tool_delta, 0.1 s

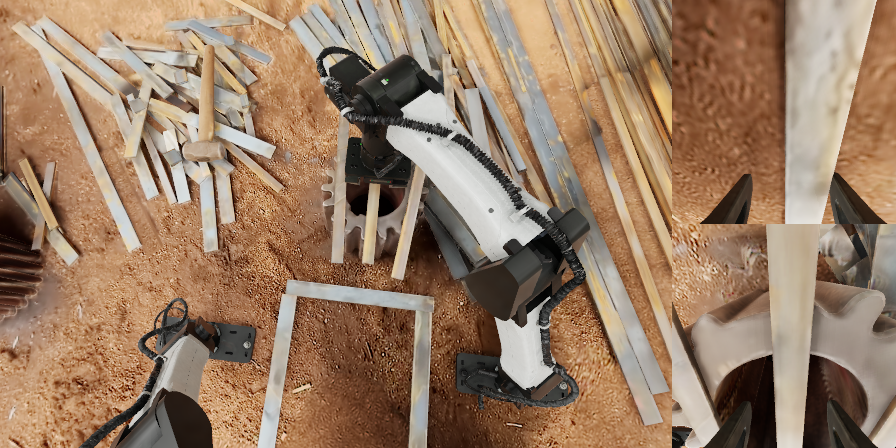R 37 571 263, -2 100 1, 99 2 -11, 54. L -36 711 -252, 0 99 11, -10 11 -99, 54. Camera 727, -6 95 30, 100 6 0

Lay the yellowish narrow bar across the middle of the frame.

R500500500500500500499 L492469498510498500499
